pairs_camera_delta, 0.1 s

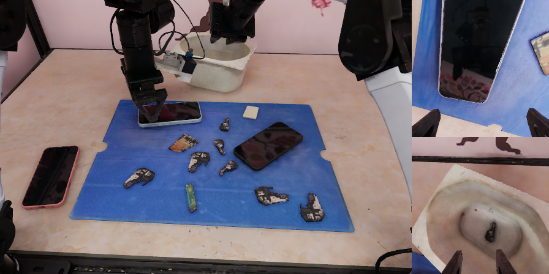R 37 -245 721, -28 18 94, 96 7 28, 35. L -131 -75 638, -1 74 68, 37 63 -68, 92. Camera 445, 0 -74 -68

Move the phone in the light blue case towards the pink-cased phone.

R: position x=+28 y=-9 z=-13 rotation rx=+1.1 ry=+1.7 rz=+0.8 grip=+1 | L: position x=+30 y=-14 z=+19 rotation rx=-0.4 ry=+8.0 rz=+7.3 grip=+1
